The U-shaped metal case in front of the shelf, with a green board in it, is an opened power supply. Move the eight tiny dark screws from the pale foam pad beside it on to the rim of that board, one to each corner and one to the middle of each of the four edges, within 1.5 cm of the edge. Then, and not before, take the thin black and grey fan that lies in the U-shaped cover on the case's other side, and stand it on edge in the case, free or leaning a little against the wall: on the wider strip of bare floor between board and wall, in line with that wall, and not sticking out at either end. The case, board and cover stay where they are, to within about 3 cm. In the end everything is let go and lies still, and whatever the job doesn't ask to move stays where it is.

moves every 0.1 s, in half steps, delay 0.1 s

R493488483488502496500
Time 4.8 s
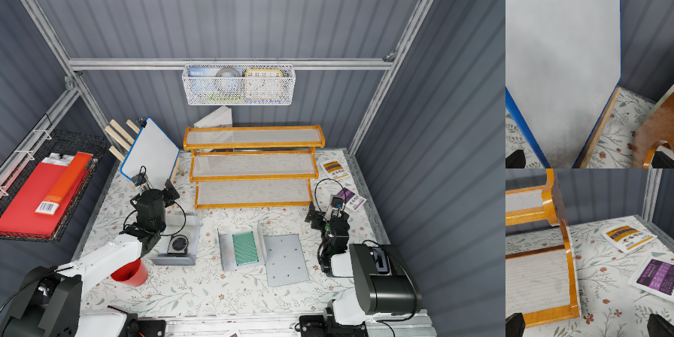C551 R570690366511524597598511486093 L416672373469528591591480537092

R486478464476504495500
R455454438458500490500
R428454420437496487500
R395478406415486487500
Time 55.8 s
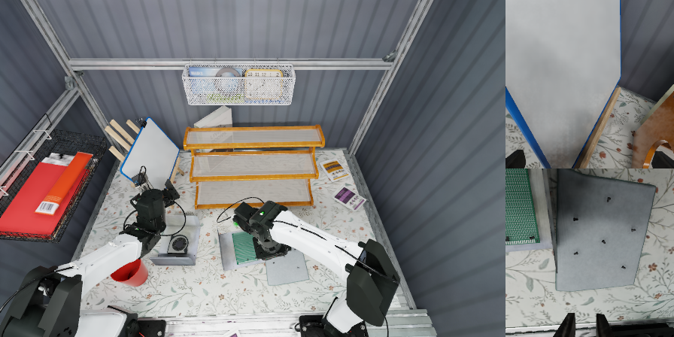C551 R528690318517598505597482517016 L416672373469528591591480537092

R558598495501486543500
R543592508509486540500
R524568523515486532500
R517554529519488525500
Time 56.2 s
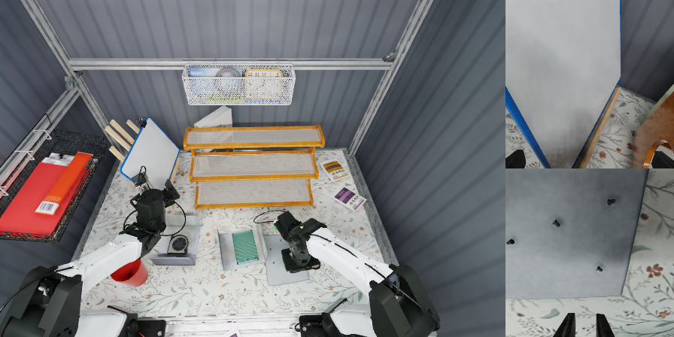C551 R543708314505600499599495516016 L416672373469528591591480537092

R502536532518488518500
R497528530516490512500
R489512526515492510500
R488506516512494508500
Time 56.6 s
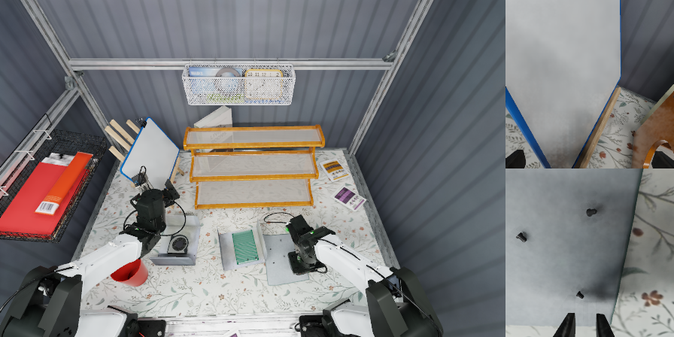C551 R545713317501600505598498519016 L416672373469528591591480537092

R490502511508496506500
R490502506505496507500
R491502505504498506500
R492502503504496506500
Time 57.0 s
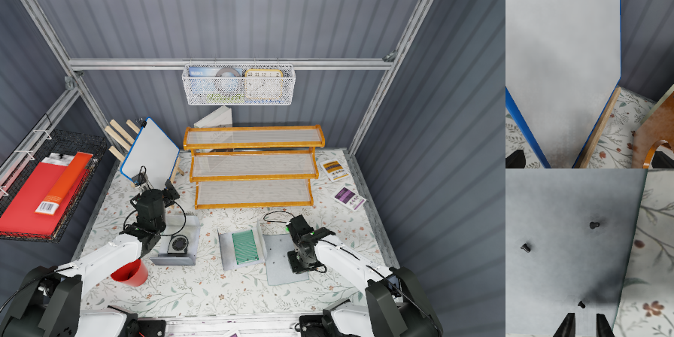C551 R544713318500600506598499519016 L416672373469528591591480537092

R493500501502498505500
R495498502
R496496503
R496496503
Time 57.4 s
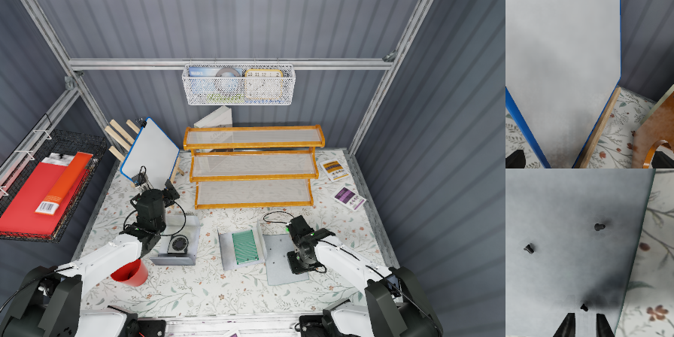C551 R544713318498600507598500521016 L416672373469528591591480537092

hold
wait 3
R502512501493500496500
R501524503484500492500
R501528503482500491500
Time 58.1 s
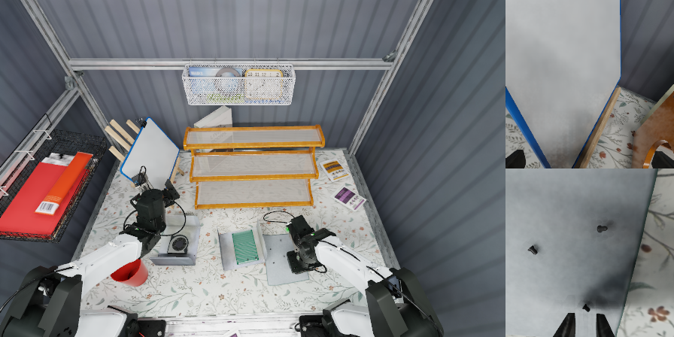C551 R544715317499600504598500520016 L416672373469528591591480537092

R497520505484500492500
R496508507493500496500
R496508509
R496508509
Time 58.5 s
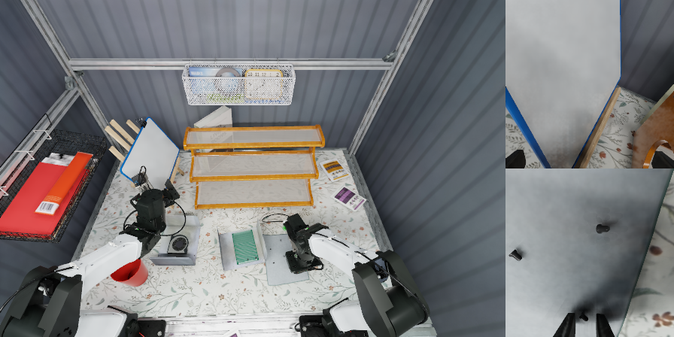C551 R544716317502600497598498520016 L416672373469528591591480537092

R496508509
R496508509
R496508509
R496508509
R496508509
R496508509501500498495
R496508509501500498495
R498508508501500498495
R498508508501500498495
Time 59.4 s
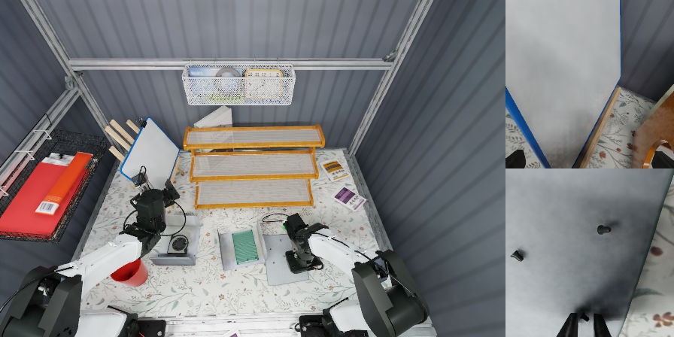C551 R544716317502600497598499520013 L416672373469528591591480537092

R498508508500500500495
R499508506501500498495
R499508506501500498495
R497508505501500498495
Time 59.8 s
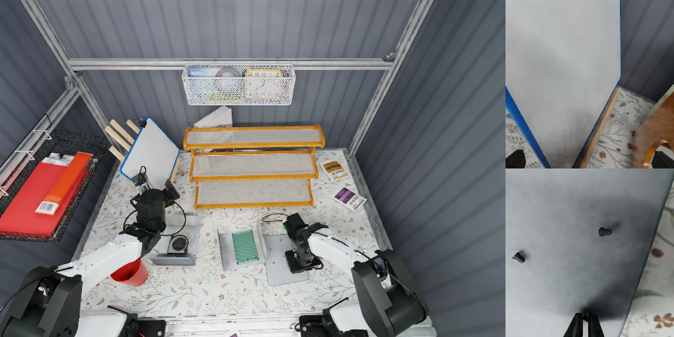C551 R543716317502600497598499520005 L416672373469528591591480537092

R499508506501500498495
R499508506501500498495
R503496508502502496507
R506484510503502495500
R494456521507502486500
R478428536512502479500
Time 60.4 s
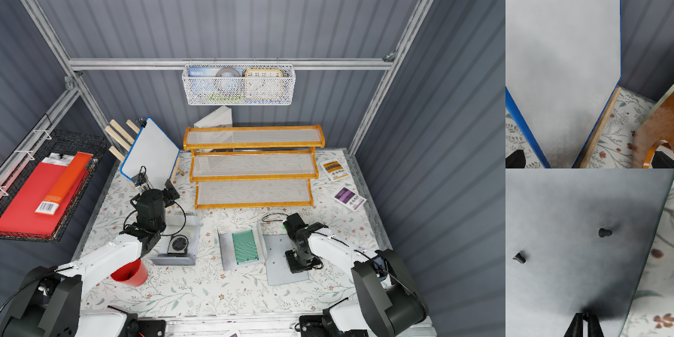C551 R543715318502600498598498520005 L416672373469528591591480537092

R456396543515504474500
R448382537512506470500
R443382530511510465500
R441388524511512461500
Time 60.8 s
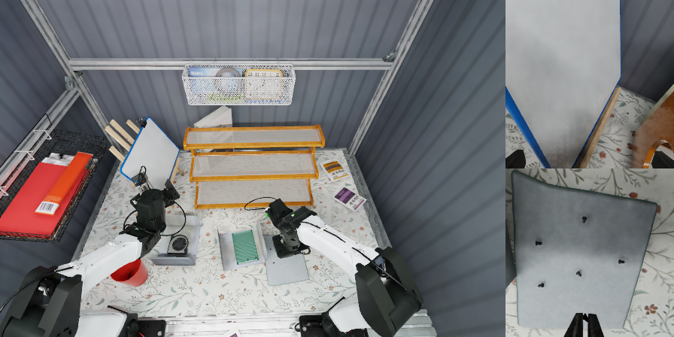C551 R529696329508599512597489522005 L416672373469528591591480537092

R426412519512512457500
R416432516516512454500
R410486511513510455500
R409526508512510457500
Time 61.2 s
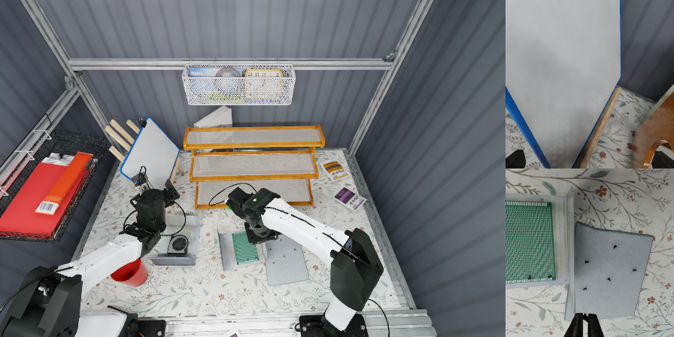C551 R508685334521596520594475521005 L416672373469528591591480537092

R452578507503510468500
R486608511499508479500
R517604515499508488500
R518594527503506495500
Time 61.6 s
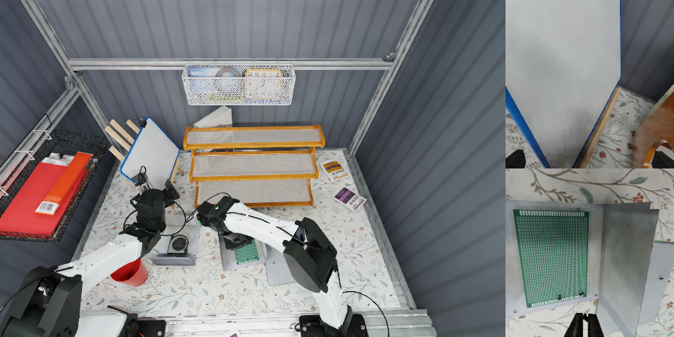C551 R501700334533593517591464521005 L416672373469528591591480537092

R511572528504504497500
R507556521
R508542515
R513536509503500495500
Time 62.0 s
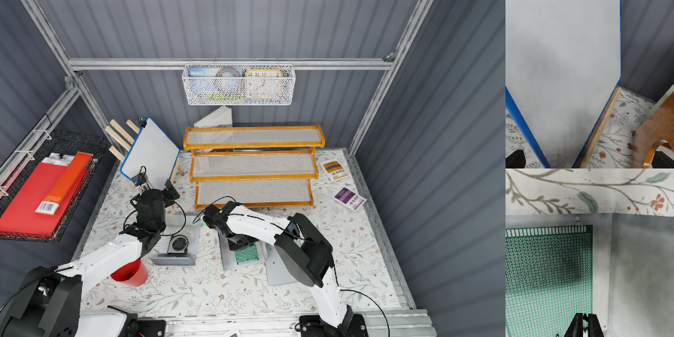C551 R501709338531593518592466518005 L416672373469528591591480537092

R515528505502500492500
R514520503500498491500
R513514502500498491500
R513510500500498491500
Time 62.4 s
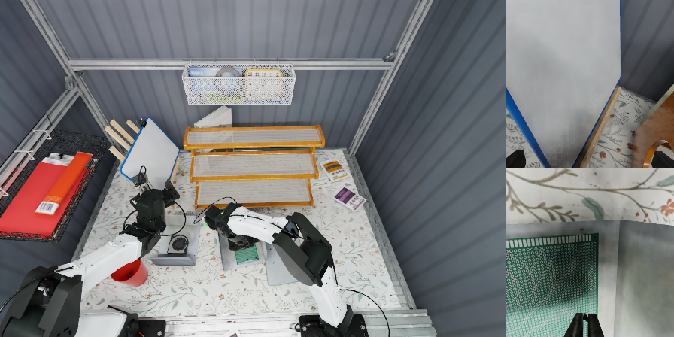C551 R501711338530594518593467517005 L416672373469528591591480537092

R516510499499498488500
R517510497499500488500
R517510497499500488500
R515504496500500491500
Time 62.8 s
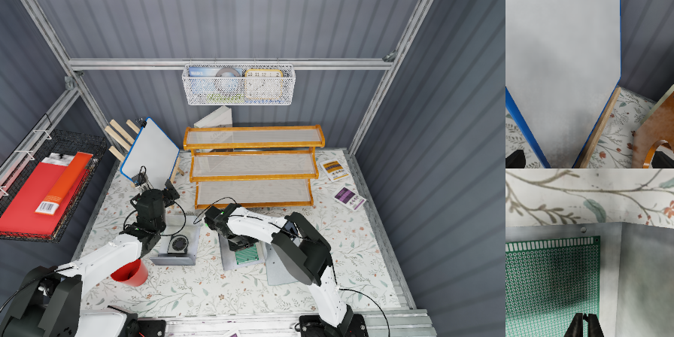C551 R501713339532593518592465518005 L416672373469528591591480537092

R513498497
R508498497
R504496497
hold
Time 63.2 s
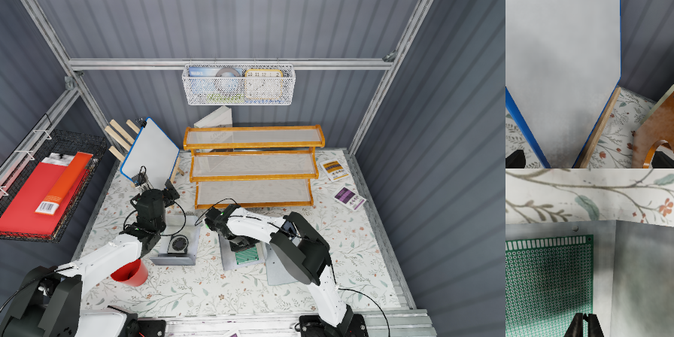C551 R503713338534592518591462518005 L416672373469528591591480537092

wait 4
R498504499499500502500
R498510499498500499500
R498514499
R496518498496500498500
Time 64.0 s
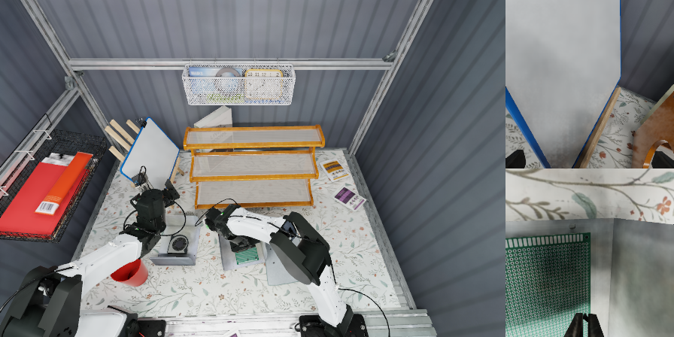C551 R503713338535592518591462518005 L416672373469528591591480537092

R498516499
R496510500
R495504502499500502514
R495504502
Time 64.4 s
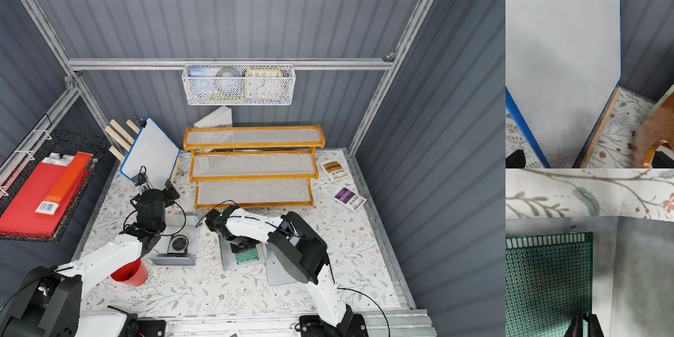C551 R504714338536592517590461519009 L416672373469528591591480537092

R495504502
R493504501499500502495
R493504501499500502495
R493504501499500502495
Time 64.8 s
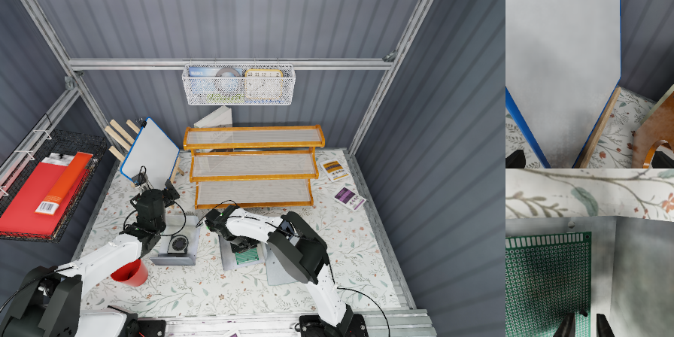C551 R504715338537591517590460519013 L416672373469528591591480537092

R493502501
R493502501
R496502500
R496502500
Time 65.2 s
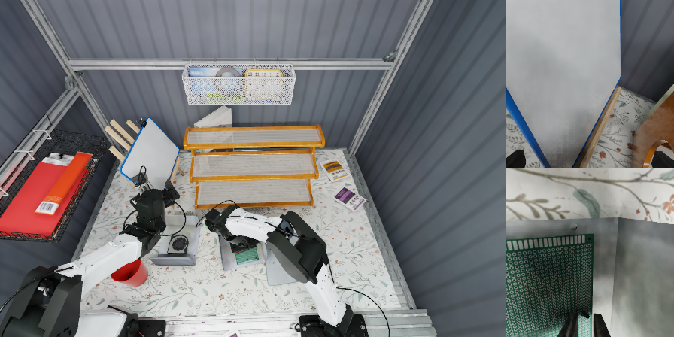C551 R504715338537591517590460519012 L416672373469528591591480537092

hold
R493492496
R489484495
R484454479499502502500
R480424463
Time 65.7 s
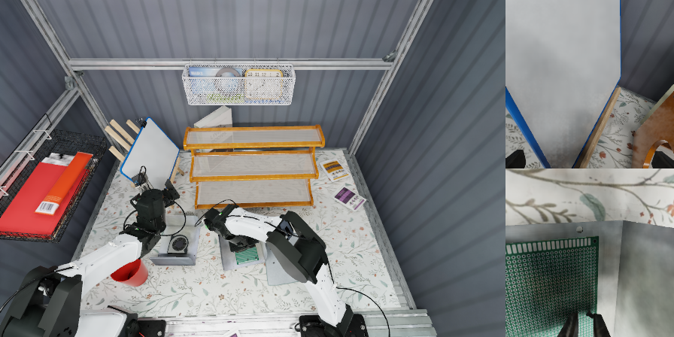C551 R502713339535592517591462518012 L416672373469528591591480537092

R476388441
R475360429
R500342420502502501500
R528334416504500502500
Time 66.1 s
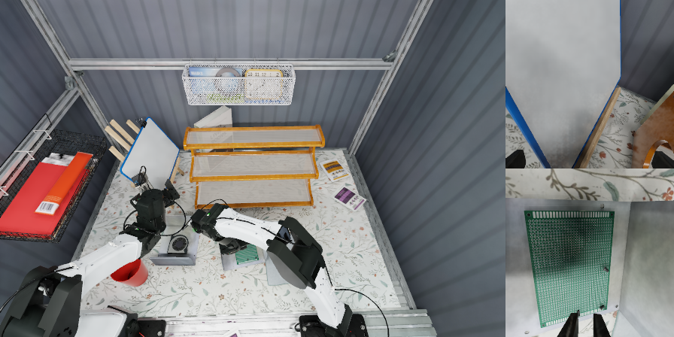C551 R493700331533593518591464521012 L416672373469528591591480537092

R589366415510492512500
R628402423517484524500
R649466433520478537505
R627510456523472552505
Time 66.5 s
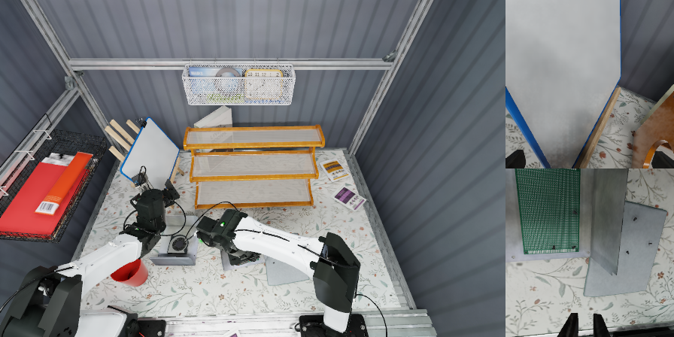C551 R511684315524594523592470525013 L416672373469528591591480537092

R568568493526468560500
R521604521527468563500
R476610544528468556500
R453596555532470554500
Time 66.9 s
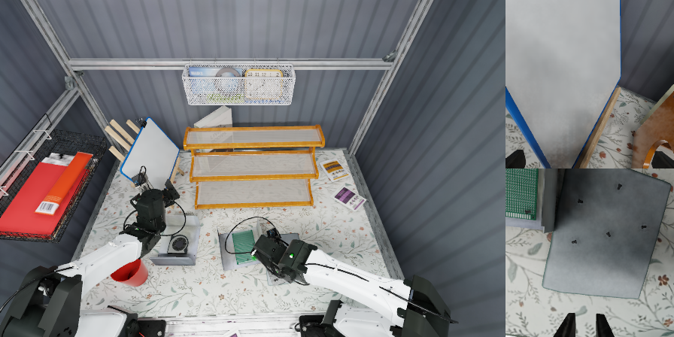C551 R528702311501596529594489533016 L416672373469528591591480537092

R444558564534476548500
R448532564535482542500
R452506561533490532500
R461500552528494520500
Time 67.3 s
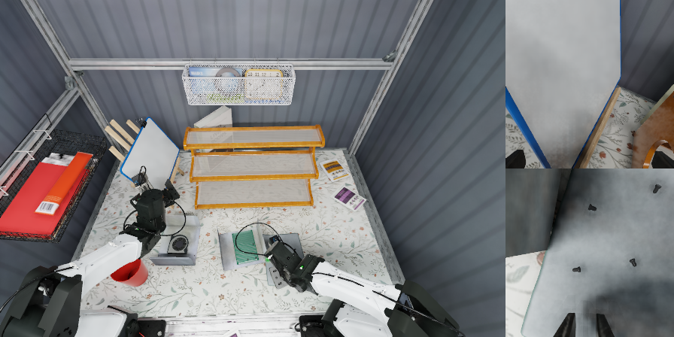C551 R526714316485592537592500539016 L416672373469528591591480537092

R471494537520496514500
R482492527517498511500
R490488520513500509500
R495490515511500505500
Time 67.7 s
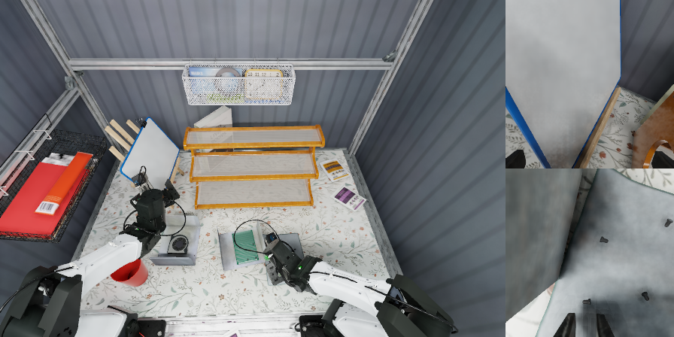C551 R522714319481589541591501541016 L416672373469528591591480537092

R496492512509500504500
R497492510509500504500
R500494509507500504500
R501492507507500504500
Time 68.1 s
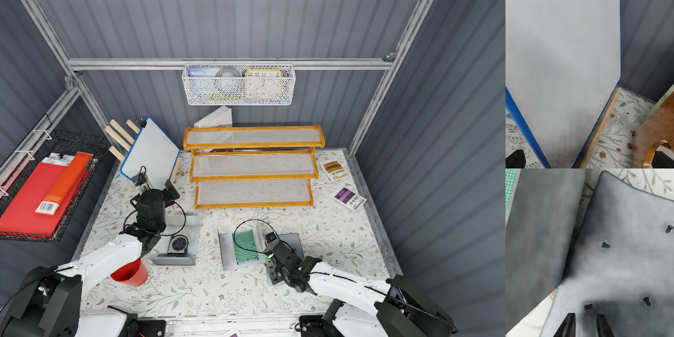C551 R522714320479588542591502541016 L416672373469528591591480537092

R498490508505500503500
R498494504
R499498502
hold
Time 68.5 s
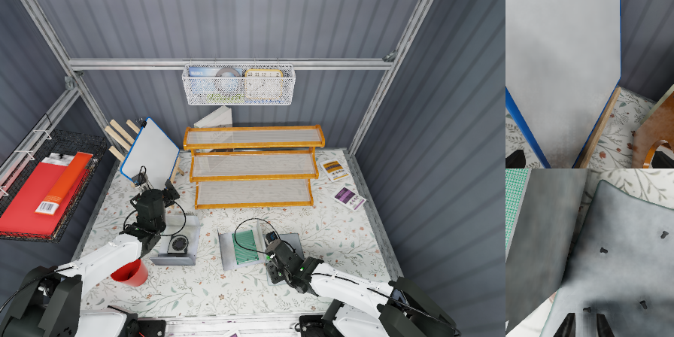C551 R522713321478587544591502541016 L416672373469528591591480537092

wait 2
R500506504496502496500
R499514511493504492500
R497520510490504488500
R496520509490502488500
R495510506494502495500
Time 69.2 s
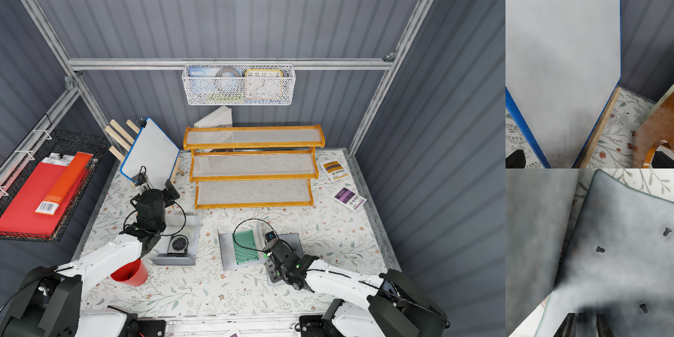C551 R522716322483590541592499540016 L416672373469528591591480537092

R496508503
R497506501
R497506501
R497506501496500498495
R498506499496500498495
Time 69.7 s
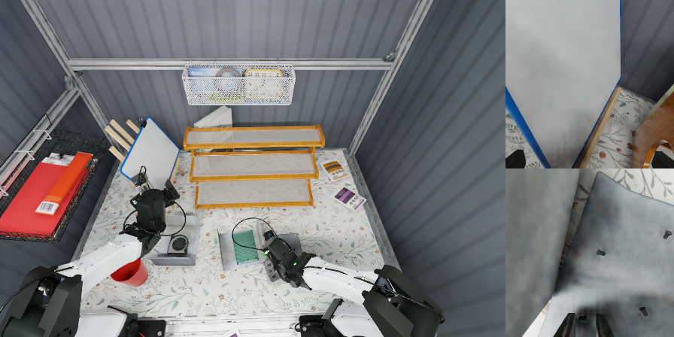C551 R522716322484590541592498540015 L416672373469528591591480537092

R500506500496500498495
R501506498496500498495
R501506498496500498495
R504506497497502496495
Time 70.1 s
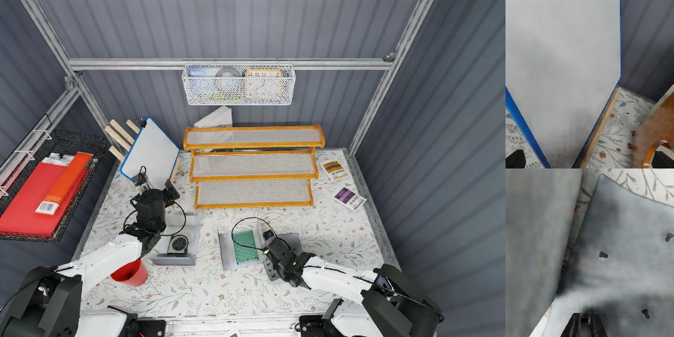C551 R521716323483590541592499540006 L416672373469528591591480537092

R504506497497500496495
R504506496497502496495
R504506496497500496495
R504506496496500498495
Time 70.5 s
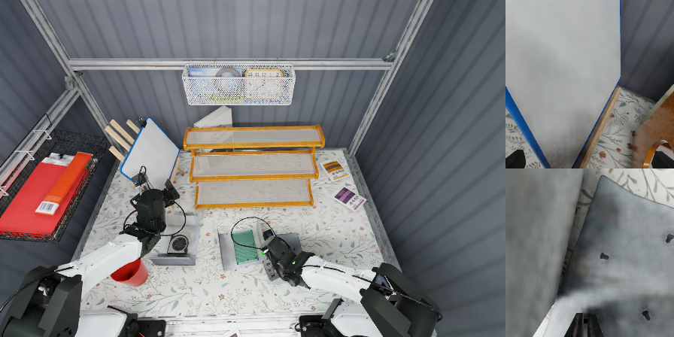C551 R521716323484590541592499540005 L416672373469528591591480537092

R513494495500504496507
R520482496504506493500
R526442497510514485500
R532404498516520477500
